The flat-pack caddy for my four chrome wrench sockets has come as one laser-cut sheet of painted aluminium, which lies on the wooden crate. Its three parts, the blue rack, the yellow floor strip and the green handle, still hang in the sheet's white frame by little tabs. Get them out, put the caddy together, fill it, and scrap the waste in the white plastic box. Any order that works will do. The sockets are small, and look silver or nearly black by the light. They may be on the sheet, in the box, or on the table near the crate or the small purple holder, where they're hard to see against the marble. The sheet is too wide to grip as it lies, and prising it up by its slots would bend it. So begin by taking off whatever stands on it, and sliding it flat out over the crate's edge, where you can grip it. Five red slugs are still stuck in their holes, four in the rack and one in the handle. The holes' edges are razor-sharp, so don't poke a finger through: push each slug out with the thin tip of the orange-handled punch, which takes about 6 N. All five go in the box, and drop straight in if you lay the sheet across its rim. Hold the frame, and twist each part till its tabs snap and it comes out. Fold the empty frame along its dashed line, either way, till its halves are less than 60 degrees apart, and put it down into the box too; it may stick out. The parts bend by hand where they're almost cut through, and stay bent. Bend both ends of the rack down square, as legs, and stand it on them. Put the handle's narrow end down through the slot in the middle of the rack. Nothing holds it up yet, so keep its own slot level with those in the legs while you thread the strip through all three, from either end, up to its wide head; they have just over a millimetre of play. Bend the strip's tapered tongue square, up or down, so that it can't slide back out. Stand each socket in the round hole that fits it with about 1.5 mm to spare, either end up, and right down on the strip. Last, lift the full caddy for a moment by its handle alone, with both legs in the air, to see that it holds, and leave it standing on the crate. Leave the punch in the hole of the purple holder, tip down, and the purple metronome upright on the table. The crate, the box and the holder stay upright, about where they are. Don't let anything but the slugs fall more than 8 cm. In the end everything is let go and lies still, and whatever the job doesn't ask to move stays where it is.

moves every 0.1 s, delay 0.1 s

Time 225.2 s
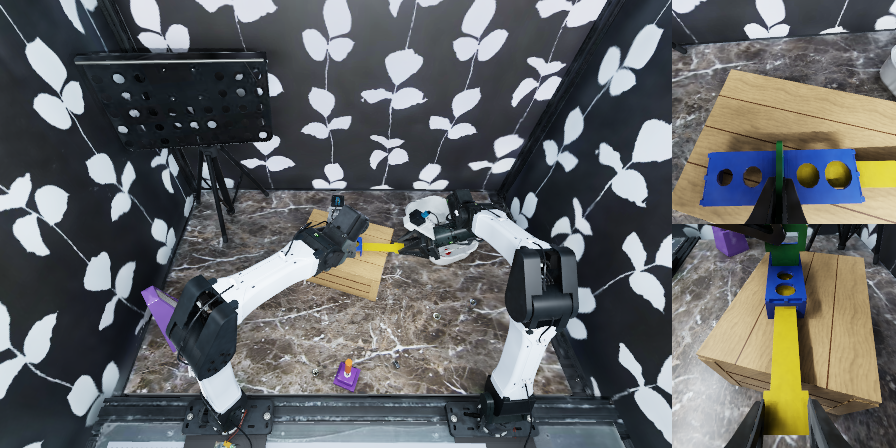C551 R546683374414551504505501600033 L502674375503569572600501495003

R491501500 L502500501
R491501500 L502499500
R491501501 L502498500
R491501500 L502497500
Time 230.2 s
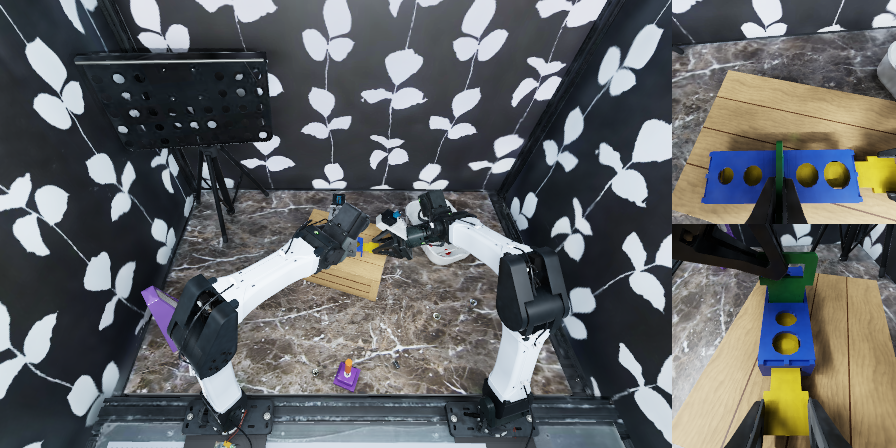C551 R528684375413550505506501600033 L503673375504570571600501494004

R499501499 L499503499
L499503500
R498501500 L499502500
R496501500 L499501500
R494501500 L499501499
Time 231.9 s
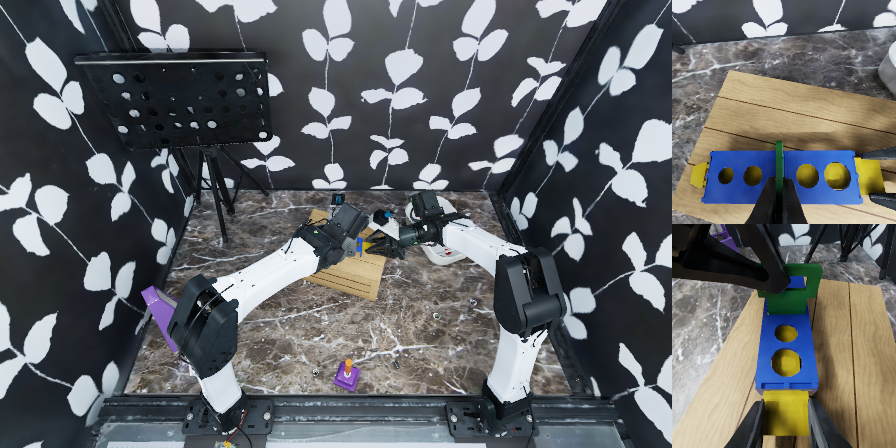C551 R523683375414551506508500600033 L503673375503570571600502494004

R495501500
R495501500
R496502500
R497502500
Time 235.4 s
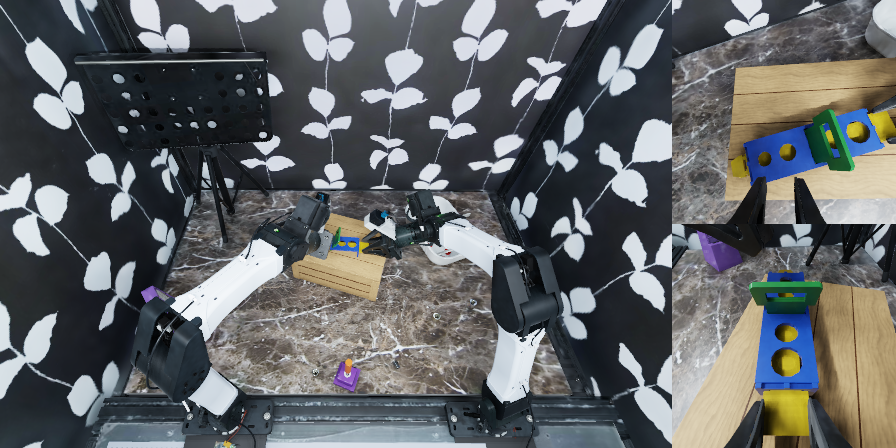C551 R521684375414551506507500600033 L491670372517575564595505468019

L498497504501547498500
L498499503500547498500
L498500502499548498500
L497499501499547498495
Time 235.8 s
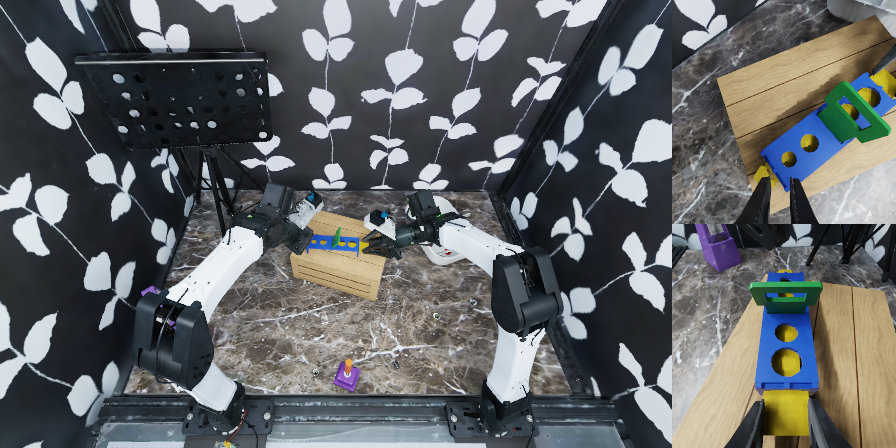C551 R521684375414551506507500600033 L483673376539578549574505433013

L495499497499547497495
L494500495498547497500
L492501493497546497500
L490502491496545496494
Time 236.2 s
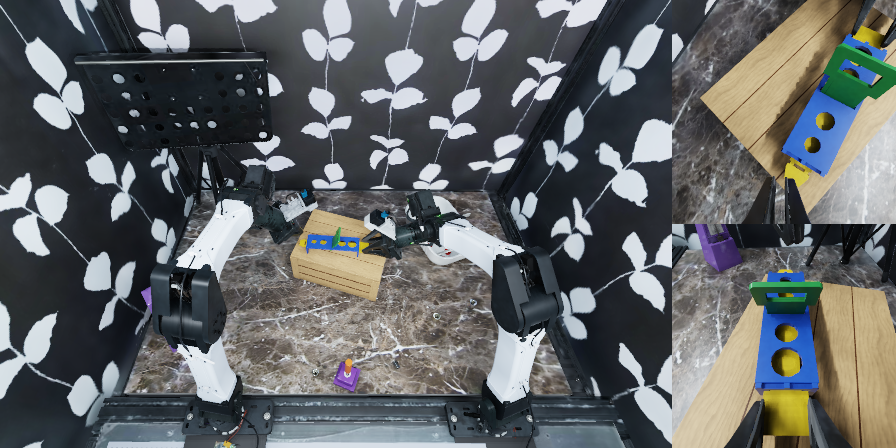C551 R521684375414551506507500600033 L477675381553580528541504409006

L489503488495545496494
L499509483495537495500
L510516479494528495500
L514511476494518494500
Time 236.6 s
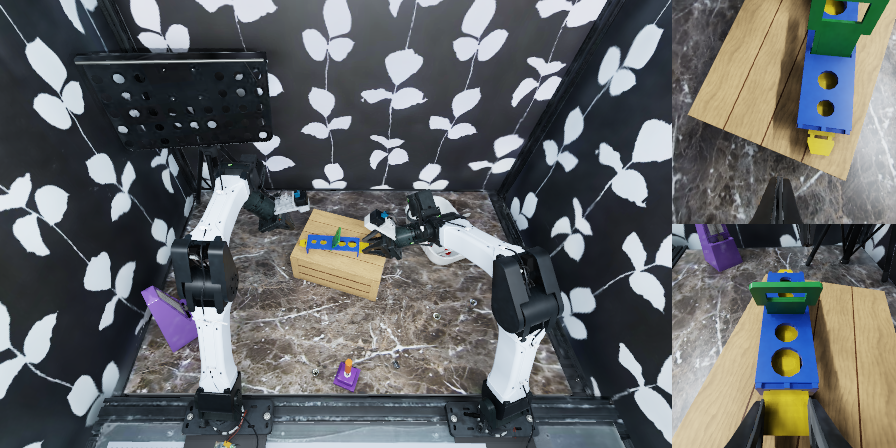C551 R521684375414551506507500600033 L471679385556582506505504400000

L512502484496510493500
L511497489497506493500
L510496491496503493500
L510496492496502493500
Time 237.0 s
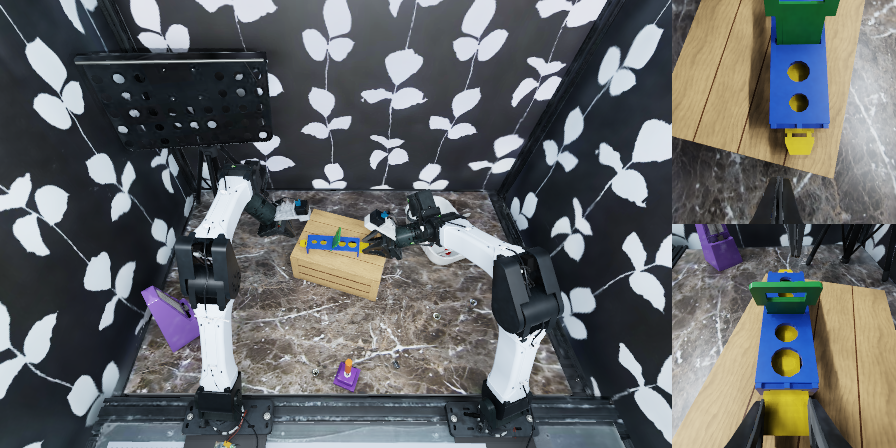C551 R521684375414551506507500600033 L472682382556583499495503400000

L510496493496501493500
L509497495496501494500
L507498496497500495500
L504499498498500497500
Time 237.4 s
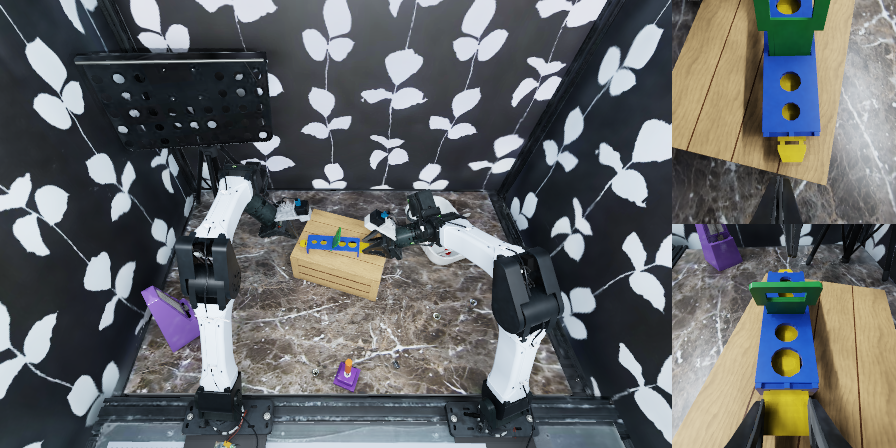C551 R521684375414551506507500600033 L473681380560580496493500400000

L502498500
hold
hold
hold
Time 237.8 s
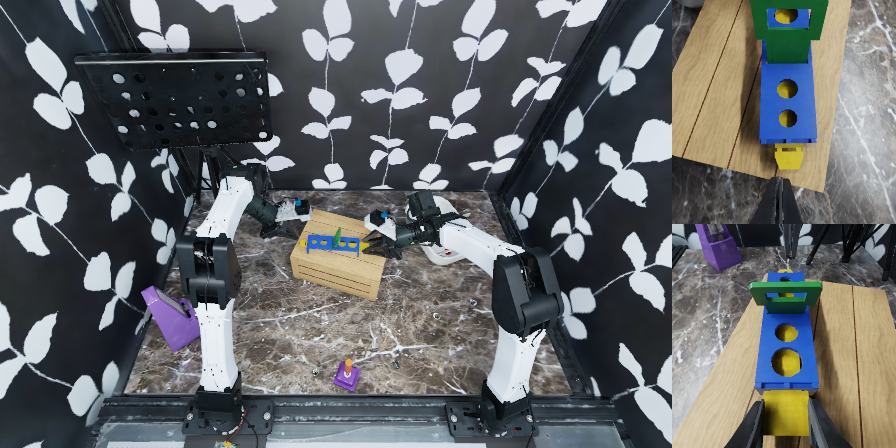C551 R521684375414551506507500600033 L474681380562579495493499400000

hold
L501502499
L503504497
L505506495
L506506494
L504501498503499501500
L503498499504499501500
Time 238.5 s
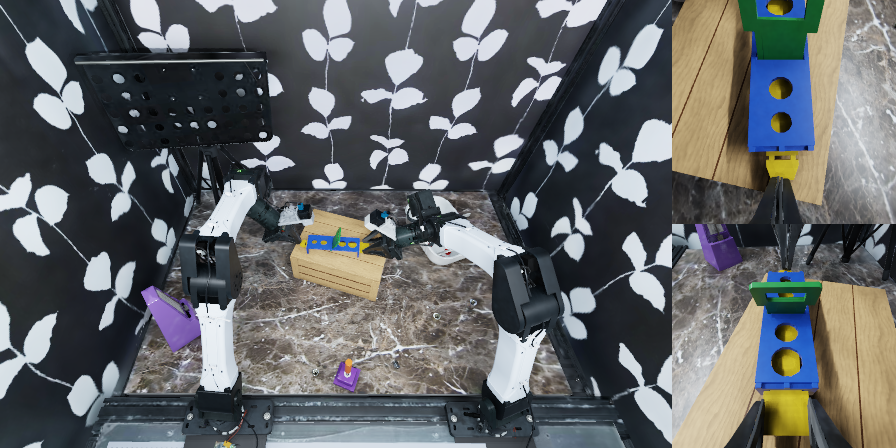C551 R521684375414551506507500600033 L476684378562578493492497400000

L503501499503499501500
L503505499
L503509499
L503513499
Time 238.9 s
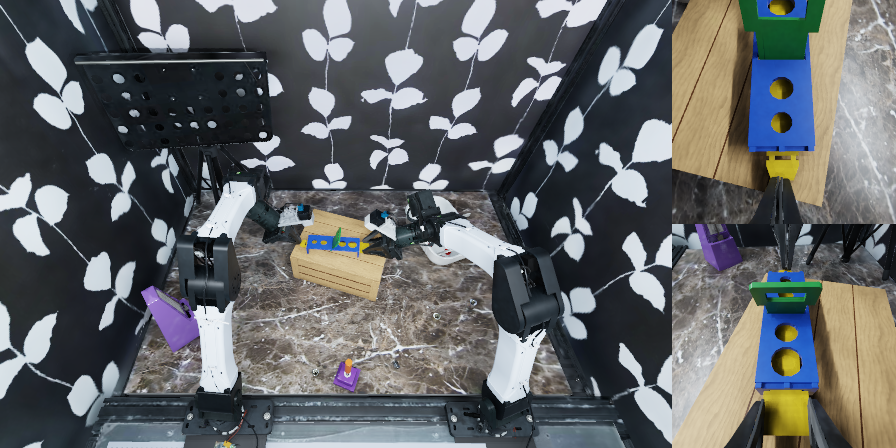C551 R521684375414551506507500600033 L476684378562579495494499400000

L502518499
L502521499
L502520499
L501519499
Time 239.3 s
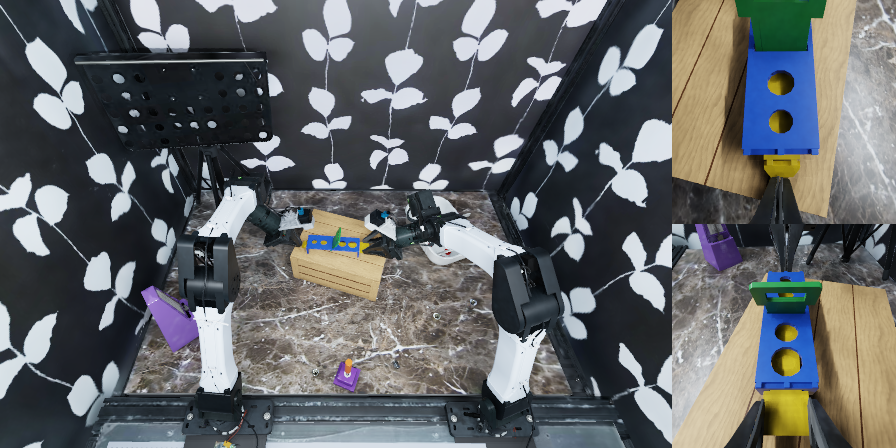C551 R521684375414551506507500600033 L476688378563578496494499400000

L501518499500501503500
L501518499499501503500
L503515499498501503500
L505513498498500503500
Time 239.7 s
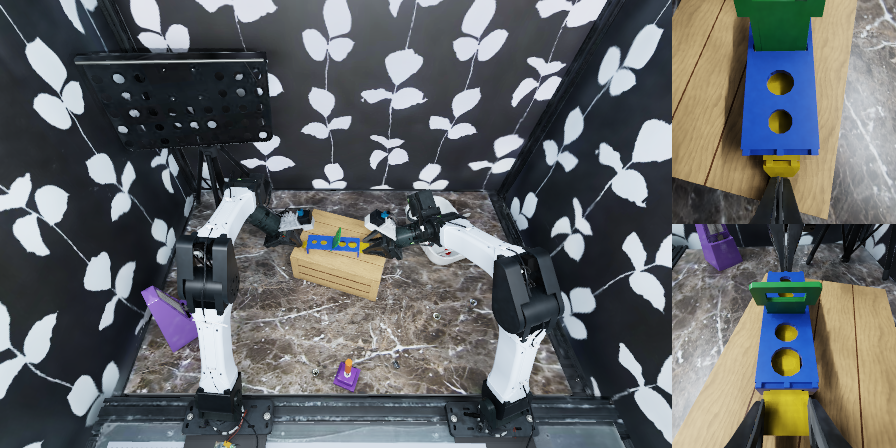C551 R521684375414551506507500600033 L476688378563578497494501400000

L509511498498500503500
L512509499499501503500
R497500501 L517509498499501503500
R493500501 L521509498499501503500
R490500502 L523509497499502503500
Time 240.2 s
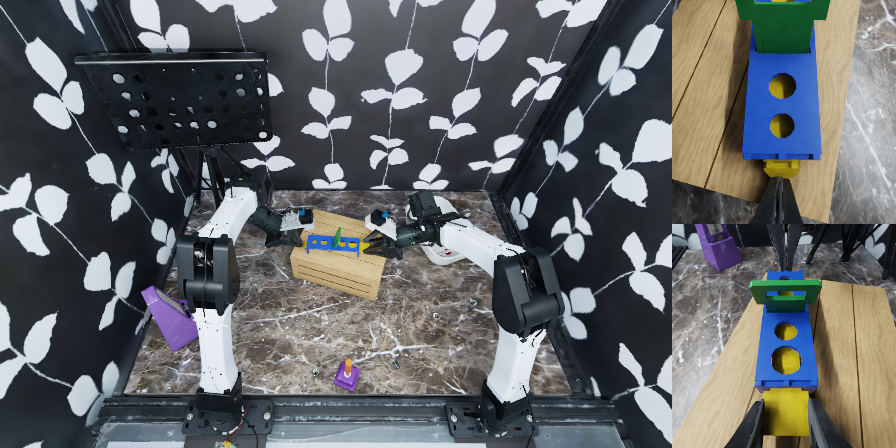C551 R522684375414551506507501600033 L477688378562578497495500400000

R487500503 L526510497
R484500503 L528510496
R482500503 L530510495
R480500503 L530510495500503499500
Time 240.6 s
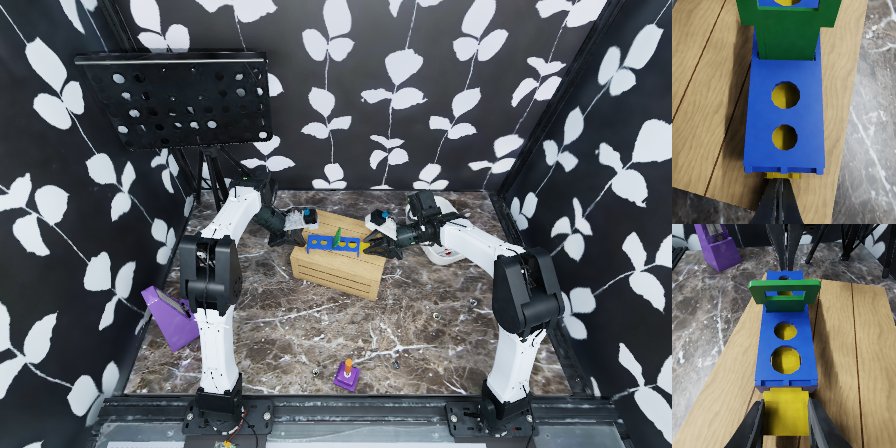C551 R522684375414551506508502600033 L478688378560580497496499400000

R479499503 L531510495500504498500
R479499503 L531510494500504497500
R479499503 L531510494500505496500
R479499503 L531510494500505496500
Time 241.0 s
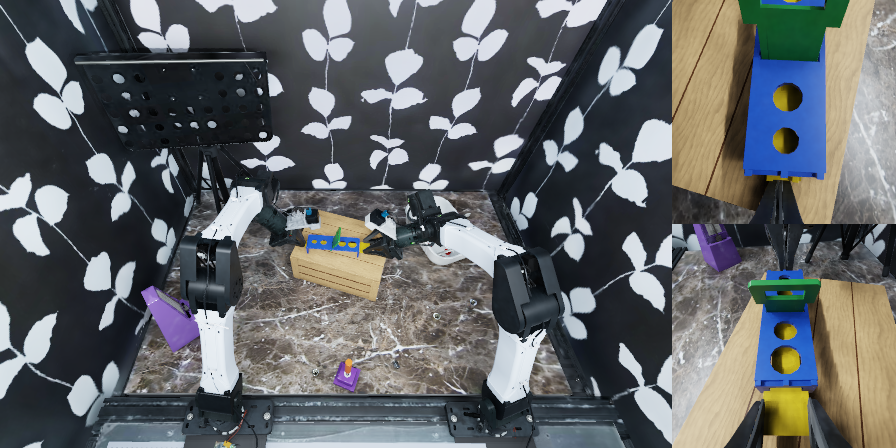C551 R522684375415552506508502600033 L478688378557582498499499400000

R479499503 L531509494499506495500
R485499502 L523510495499506495500
R491499502 L515509495499506495500
R496499502 L509509496499506495500
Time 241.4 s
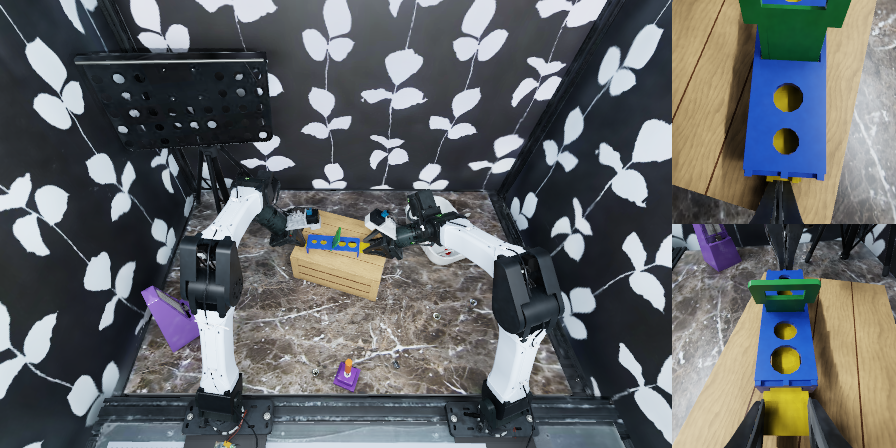C551 R522684375415552506508502600033 L479688378557582499499499400000

R502500501 L502509496499506495500
R501500502 L497506498499505495500
R499499501 L492504498498503496500
R498499500 L483497499498502498500
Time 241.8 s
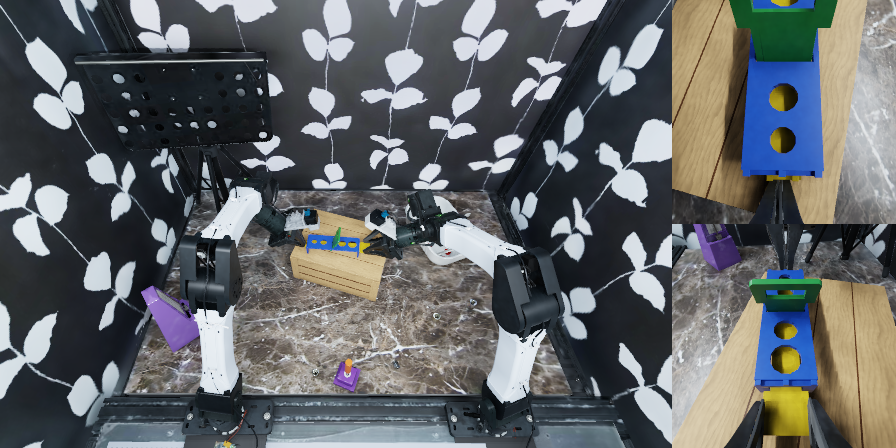C551 R522684375415552506508501600033 L479688378560580498494501400000

R498499501 L477490498
L472481500
R499499501 L472475499
R499499501 L482482497
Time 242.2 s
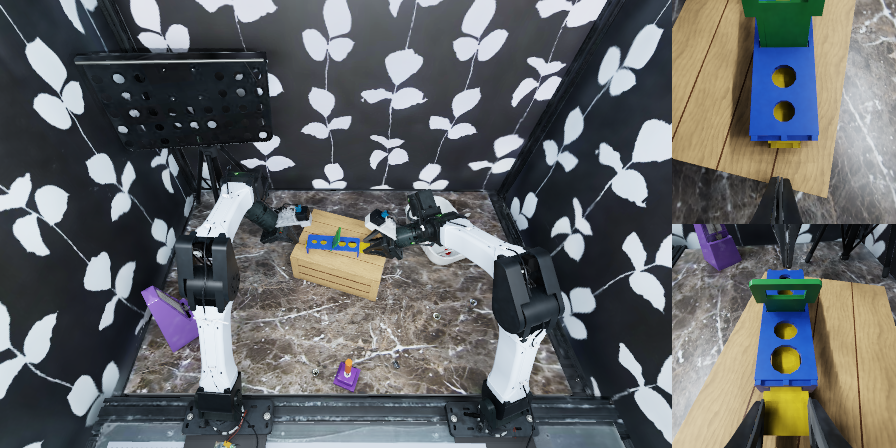C551 R522684375415552506508501600033 L473684380561579497493501400000

R499499501 L491493494497501500500
R499499501 L496501493496501500500
L497503496
L497502498
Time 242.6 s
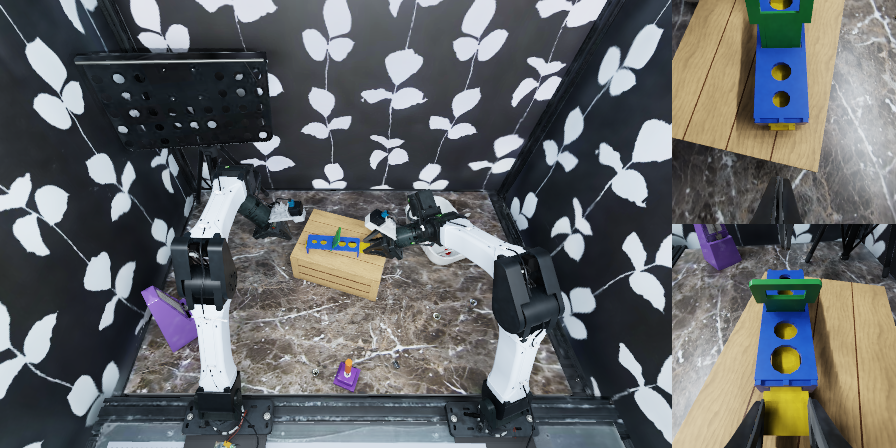C551 R522684375415552506508501600033 L470680379561579496493500400000

L497500500
L497500500
L498500501
L498500501
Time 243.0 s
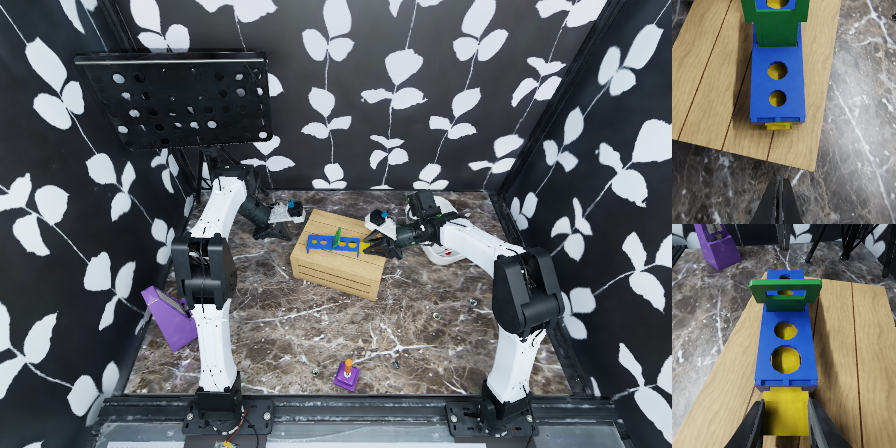C551 R522684375415552506508501600033 L470681378561579494492499400000

hold
hold
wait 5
R499499500500500501514 L506489490502504503500
R499500500500500500510 L511479480504508505500
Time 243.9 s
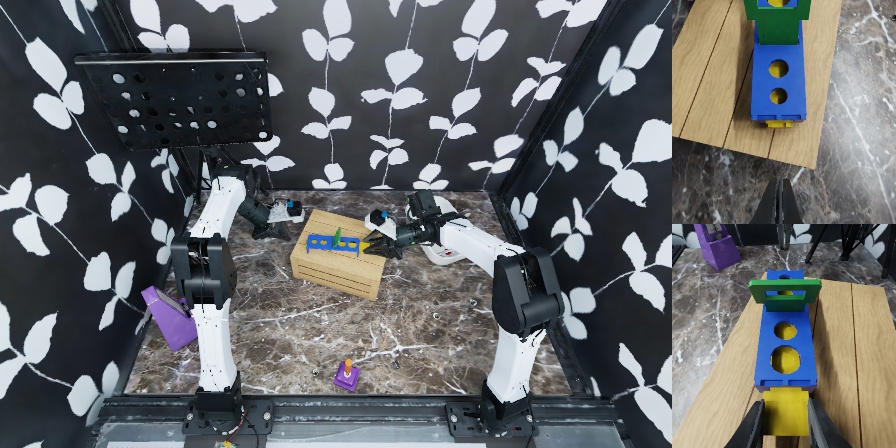C551 R522684375415552506508501600034 L469681378561579495492499400000

R500499499500500500514 L526480465507515509500
R500500498499500500506 L539482453511520513500
R511491497 L547491444514522515500
R521482496 L546501448516522515500
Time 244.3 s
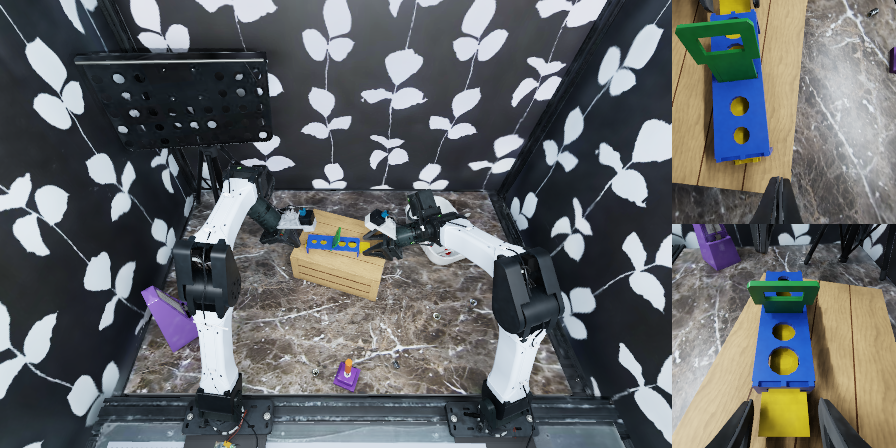C551 R521684375414551507508500600049 L479678368555583488478500403000

R532468494 L540513457516519515514
R541451494 L539520464517518515509
R544459481502503502500 L538523466517516515511
R545476464502506502500 L539522467518516514500
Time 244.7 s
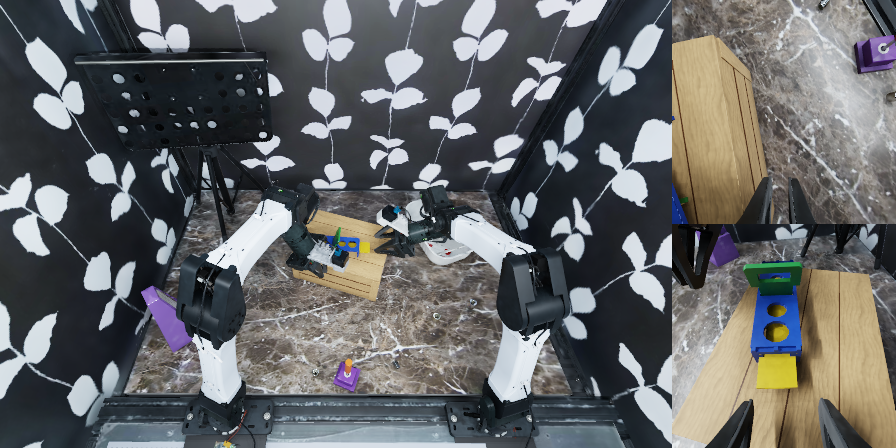C551 R531680376415553507510502599049 L495682349539591483452505413011

R543501451500509501500 L541519467519516513511
R541515454501511501500 L541518468519515512509
R540520462503513501500 L541518468519515512512
R540519467504514500500 L540519468518515511508
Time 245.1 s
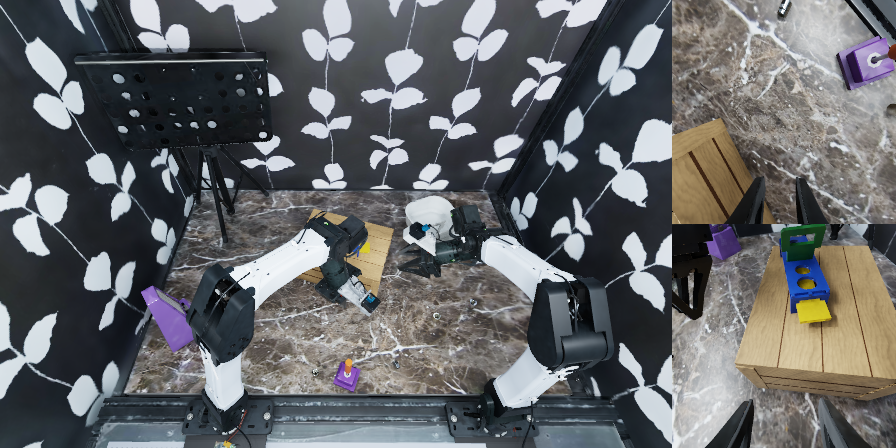C551 R546684361417554514521506598049 L510690334523596487431506428023

R540518470505515500500 L541522467517515512512
R540518470506515499500 L541528467516514513508
R541522469505515499505 L543527468516514513512
R541523468504514499505 L546522470517515510508
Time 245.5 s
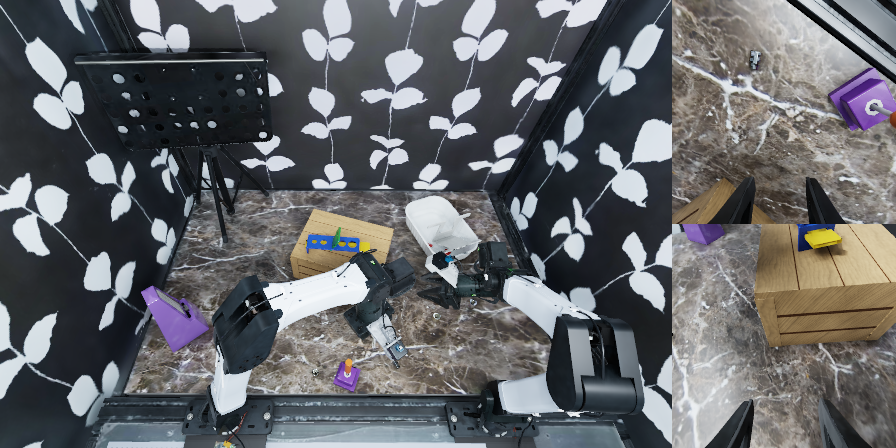C551 R560694348421554528537506593050 L524697318508600494416503446038

R539526469504513499500 L546520470517515509510
R536527468504511499500 L542521469517515510506
R518529480505506499500 L526529481513510508500
R503529492505501499500 L510534494510504506500
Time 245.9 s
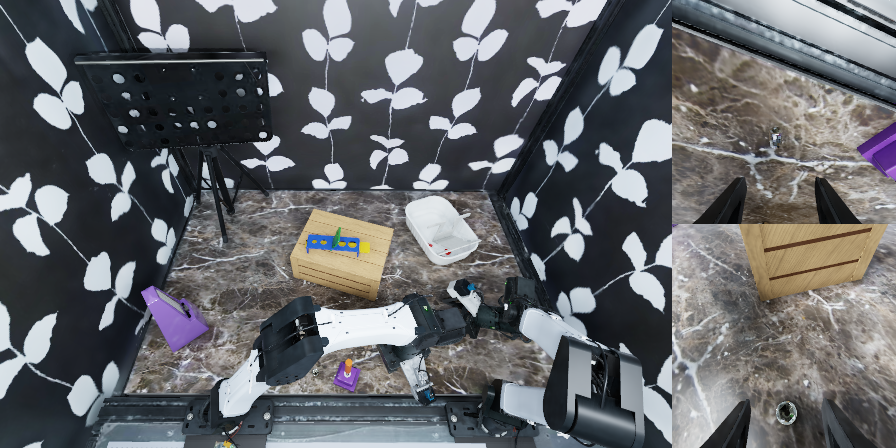C551 R573704338427555541552507585054 L539704307500600504407501463049

R494518500505497500500 L499524506508500503500
R497506505505498500500 L498513511507498500500
R500495507506499500500 L500505509506498499500
R499494504504499500500 L500502508505498499500
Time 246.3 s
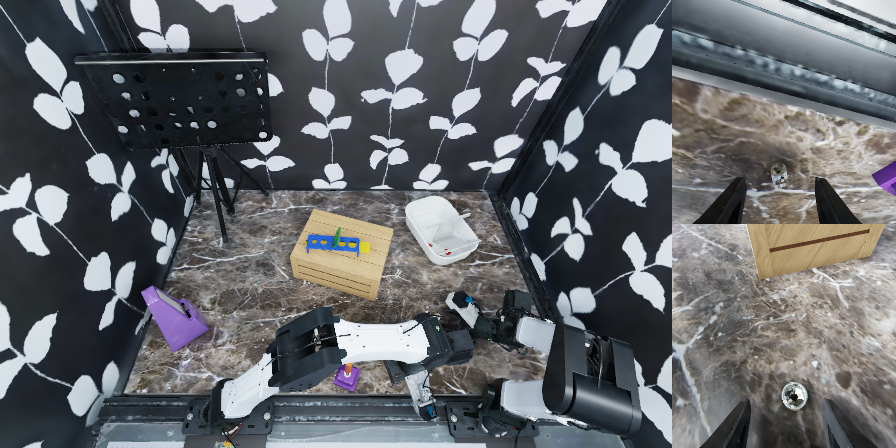C551 R574712336428555543554505584054 L542712303495599509405498469049

R498495501 L500502507505498500500
R498495500 L499502507505498500500
R498495500 L499502505504498500500
R498496500 L499502503
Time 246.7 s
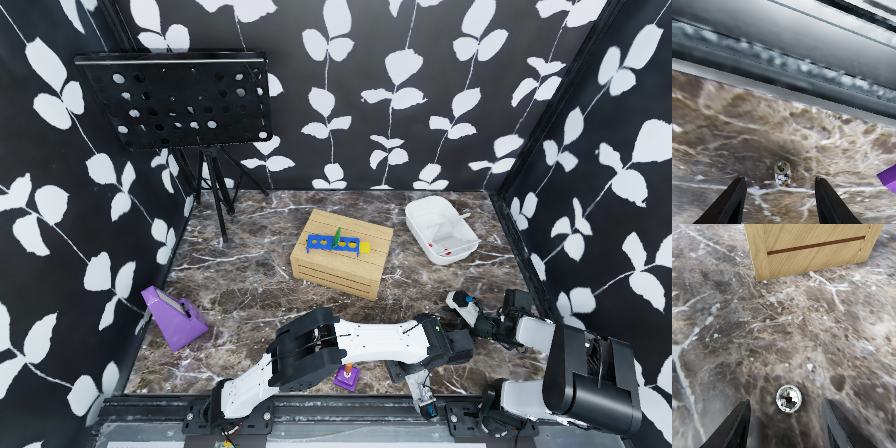C551 R574712336428555544554503584054 L542713304495599511405499468049

R499497500
hold
hold
hold
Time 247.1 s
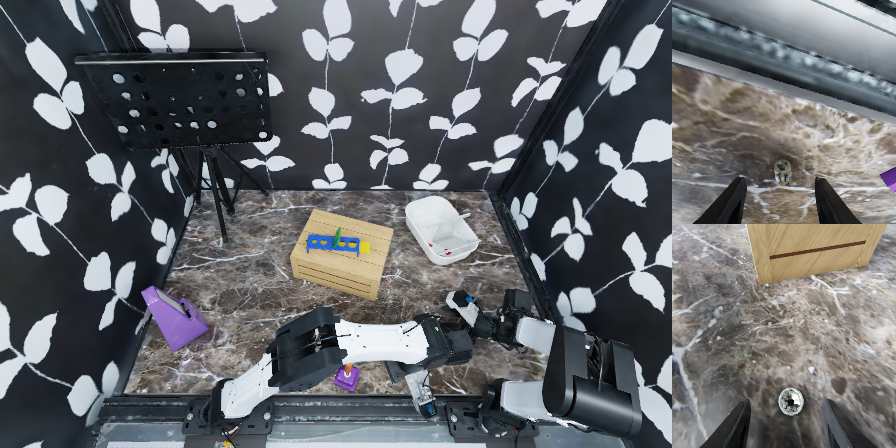C551 R573711336428554544553503585054 L542713305495599513406499467049

hold
R501499501
R501499502
R501499502
hold
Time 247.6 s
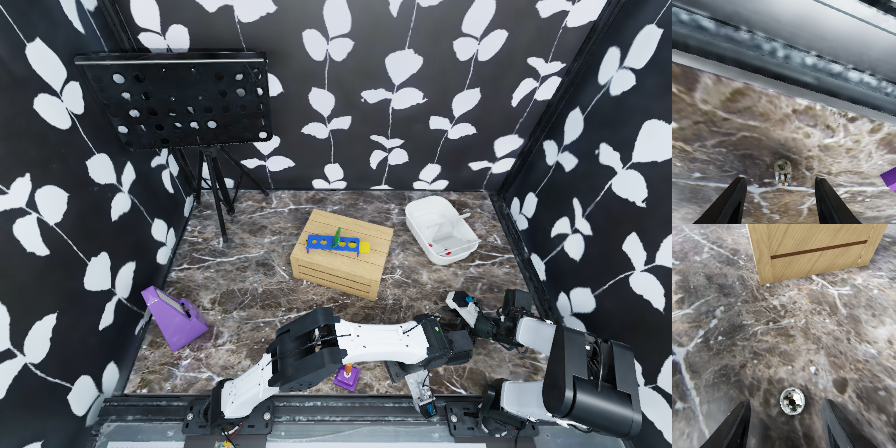C551 R573711336428554543553503585054 L542713305495599513406499467049

hold
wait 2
R500507500 L498505500
R500512501 L497510501500499500500
R500515500 L497511501
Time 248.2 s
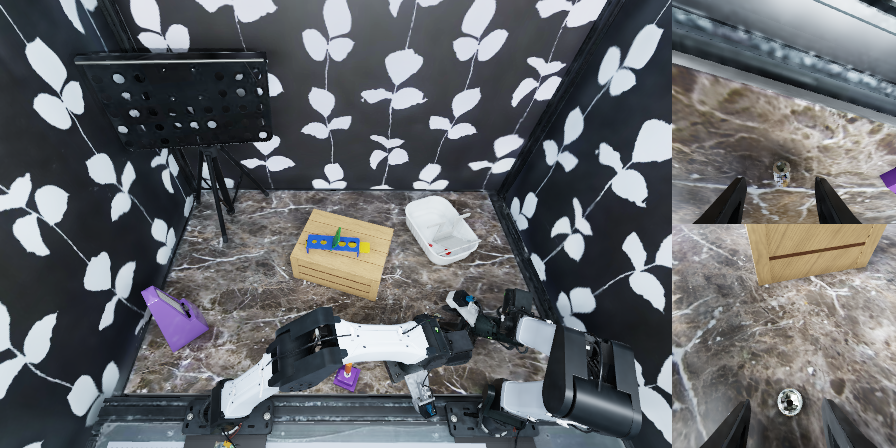C551 R574711337428554544553502585054 L541714305494599513406499467049

R499517497 L501509501
R498516496 L504507502
R498512496 L504505502
R498512496 L503506502
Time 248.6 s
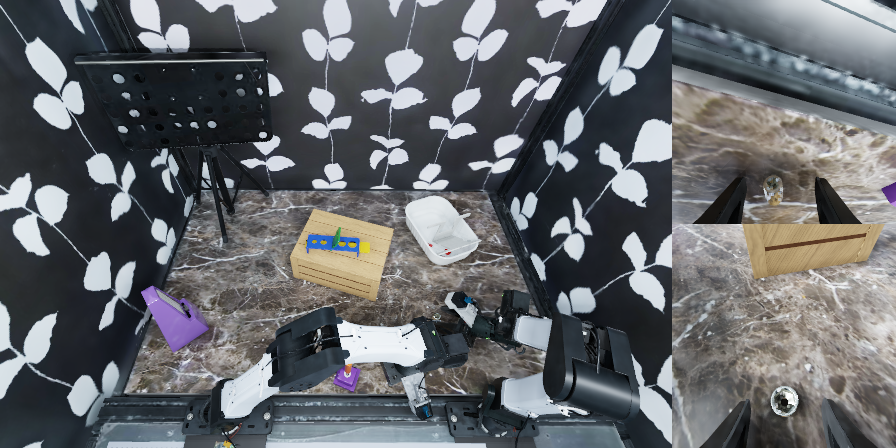C551 R574714337428554544553501585054 L540717304494599513406498467049

R498512496 L502507502
R497515495 L502509501
R497515494 L502510501
R497512494 L501510501
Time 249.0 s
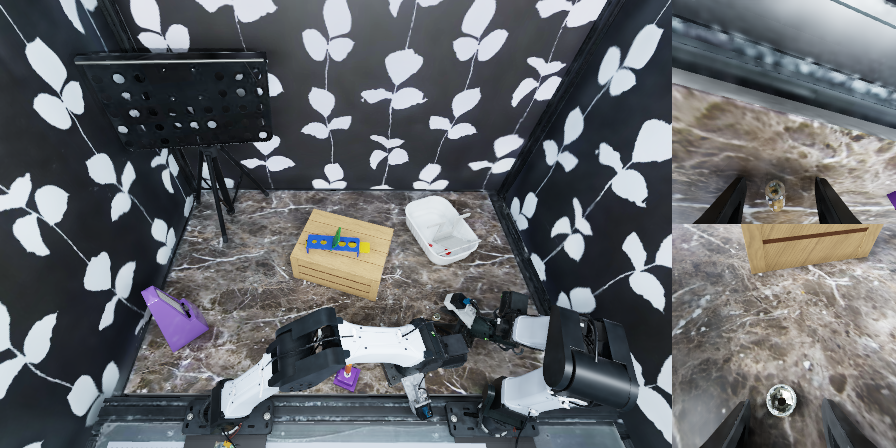C551 R574717338428553544553501585054 L541718304495599513406499467049

R498508495 L501509501
R498506495 L501509501
R498507494 L500509501
R497507493497501501500 L500509501
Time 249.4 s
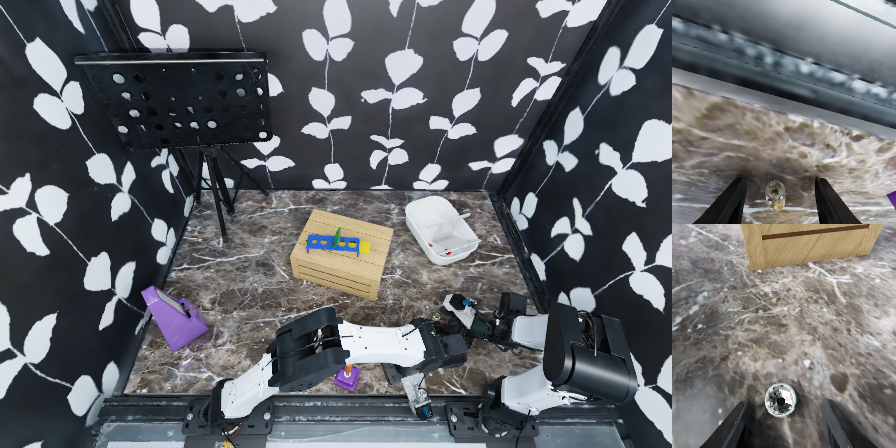C551 R574717338428553545553500585054 L541718304495599513406499467049

R497507493497501501500 L500509501
R498506493497501501500 L500509501
R499506494496501500500 L500509501
R500506495496501500500 L500509501
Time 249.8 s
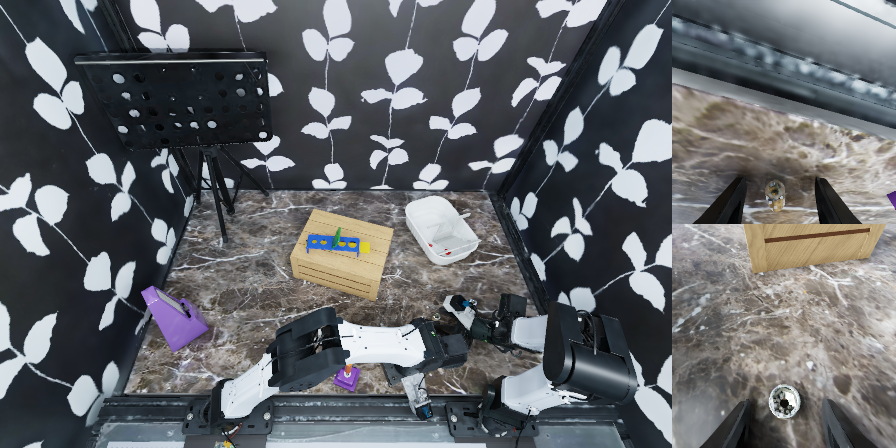C551 R573717338427552545553500585054 L541718304495599513406499467049

R500506496496501499500 L500509501
R500506496497501499500 L500509501
R501505497 L500509501
R501505497 L500509501
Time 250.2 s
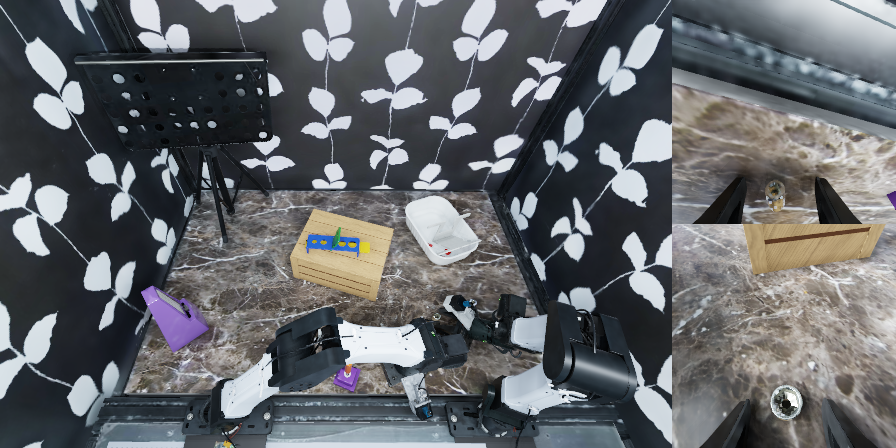C551 R573718337427551545553501585054 L541718304495599513406499467049

R501505497 L500509501
R501504497 L500509501
R500501498498500498494 L501506501
R499497499498500498494 L502502500
R499494500498500498490 L503499500500501500500
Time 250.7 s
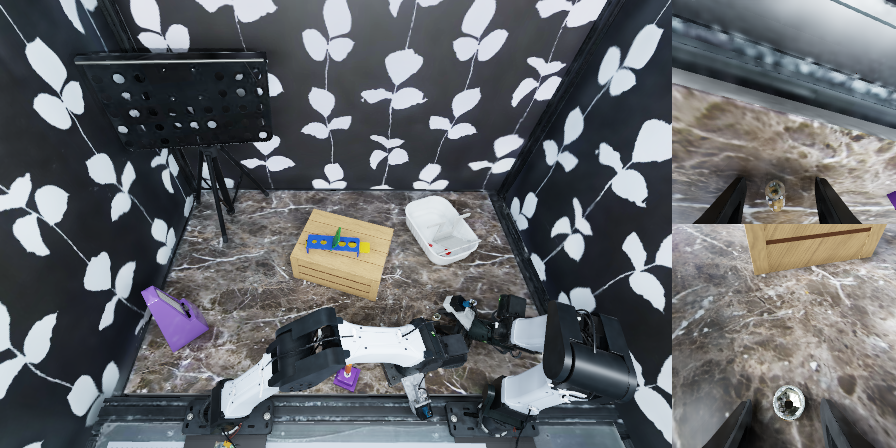C551 R573718337427551545553502585050 L541718304495599513406499467049

R499491502499500498493 L505495499
R501491503 L505495500
R502491505 L505496500
R502491507 L504500501500501500491
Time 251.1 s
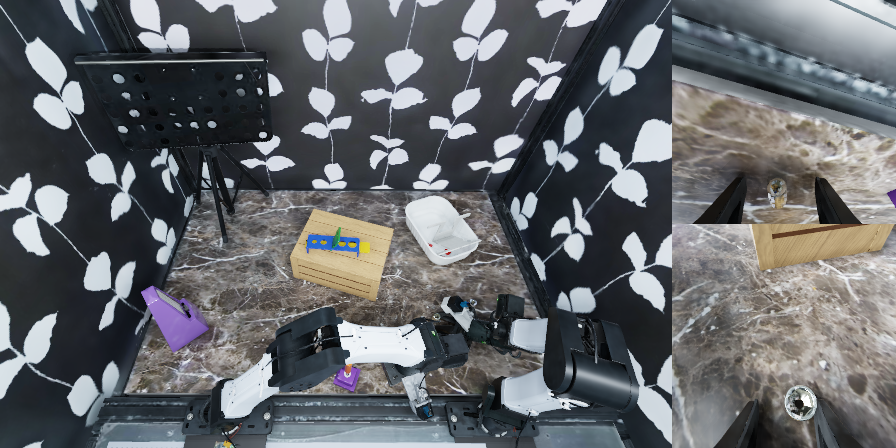C551 R572718335428554543553503585042 L541717304495599513406500467049

R502491507 L503504500500501500491
R502491507503501500500 L503504501500501500476
R502492508503501500500 L503504501500501500481
R501492508504500500500 L503504501500501500490
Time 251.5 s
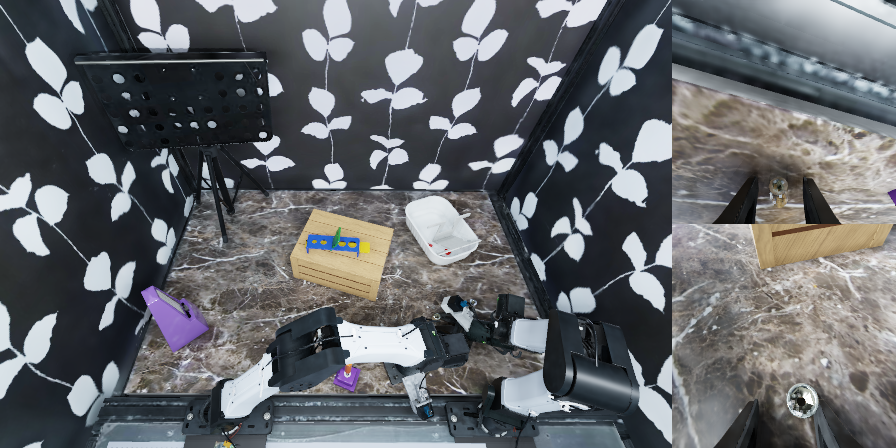C551 R572717335428555542553505585042 L541717304495599513406500467027

R501494506504500500500 L503504500
R500496504503500500500 L503503500
R499497502 L503502500
R499498502 L503501501500501500486
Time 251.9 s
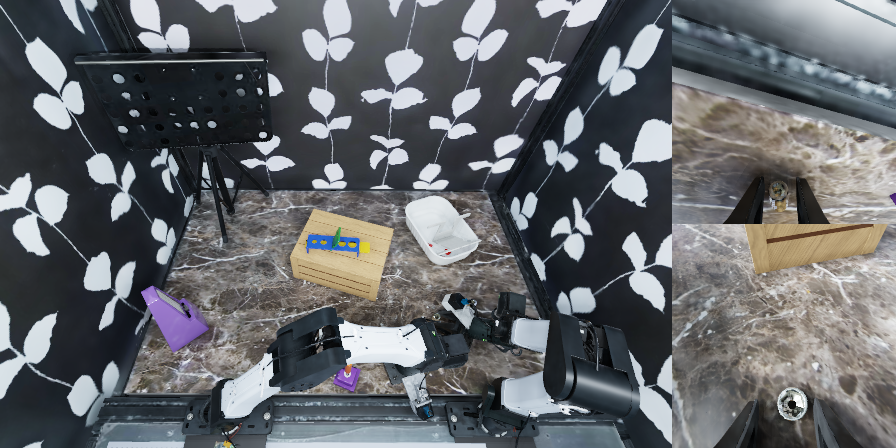C551 R573716337429555544554503584042 L541718304495599513406499467022

L502501501500501500486
L501501500500500500494
hold
hold
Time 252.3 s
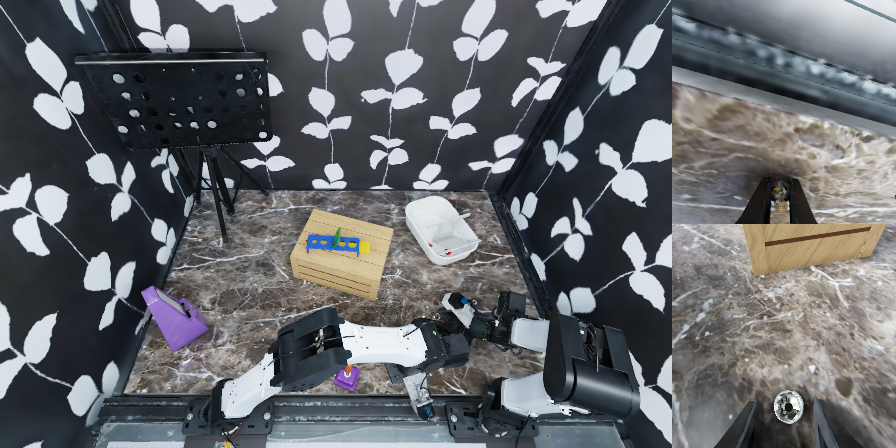C551 R573716337429554544554502584042 L542718305495599514405500468012

hold
R499500498 L499501500500500500505
R499500498
R499500498 L499491500
R499501498 L499481500
R499501498 L492463504500494497500
R499501498 L485446508501489494500
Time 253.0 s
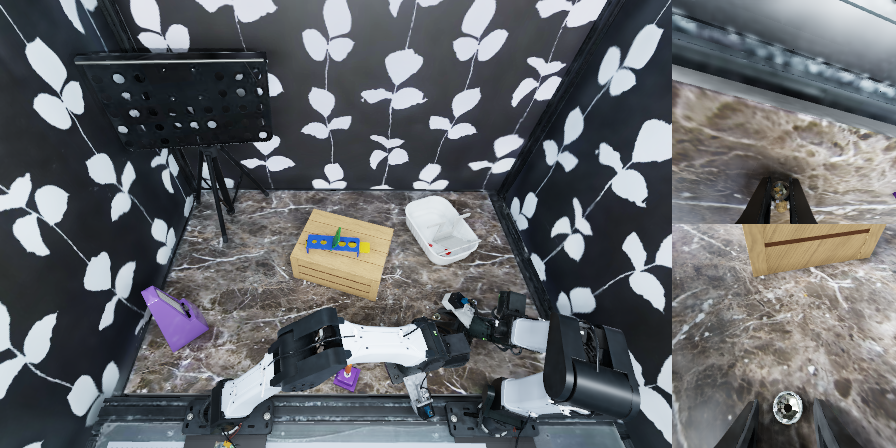C551 R573716337429554545554501584042 L542717305495599513405500468012

L471441514502480489500
L461438520502473484500
L455445524503468481500
L460453525503466479500
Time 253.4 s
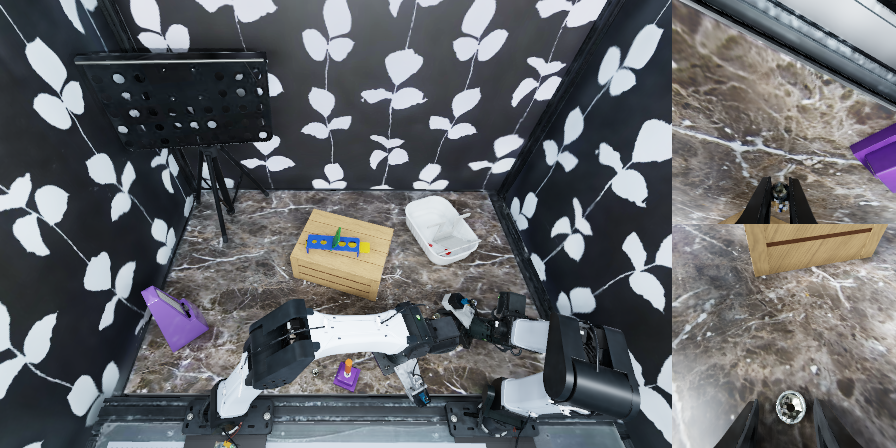C551 R572716337428554544554502584042 L533703309500599515413507452012

L464457524503466478500
L466458524504466478500
L466457524504466477500
L465457524504466477500
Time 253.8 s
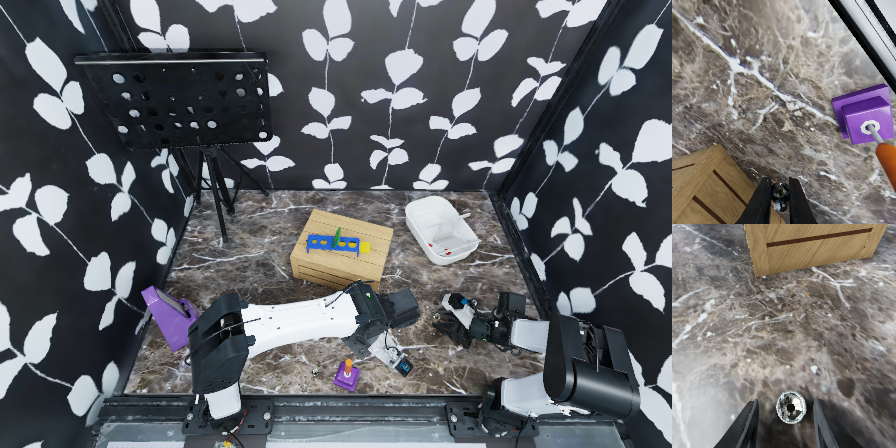C551 R572716337428554544554502584042 L520694315509598519432520429012

L464458525504465477500
L463459525505465477500
L463463524505466477500
L462465524505466477500
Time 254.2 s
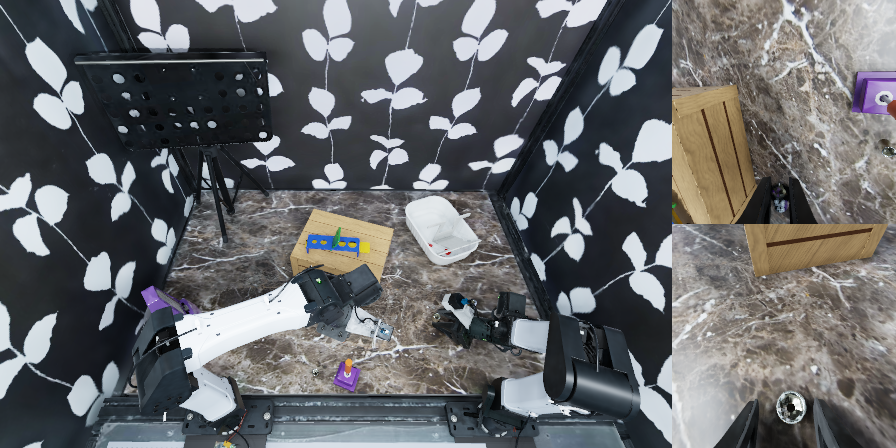C551 R572716337428554544554502584042 L506682323521594529469534411012

L462469525505466477500
L462471525505466477500
L463475525505467477500
L464477525506467477500
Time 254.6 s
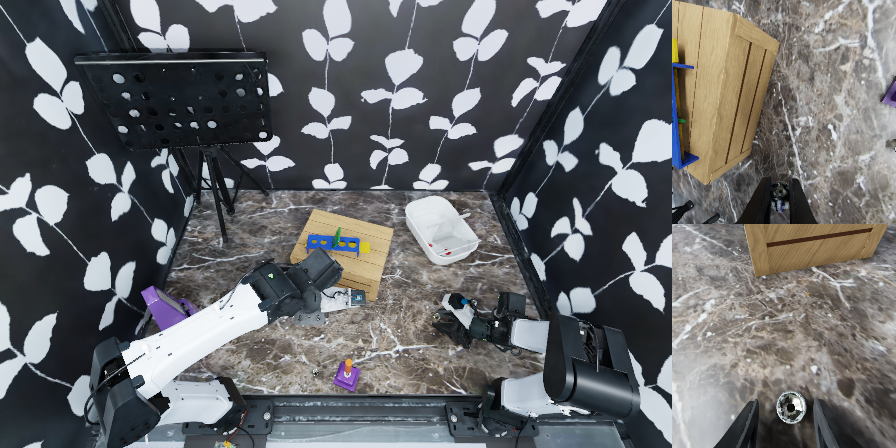C551 R572716337428554544554502584042 L492675331524588541508540409012

L464480525506468477500
L465482525507468476500
L465484525508468476500
L466484526509468476500
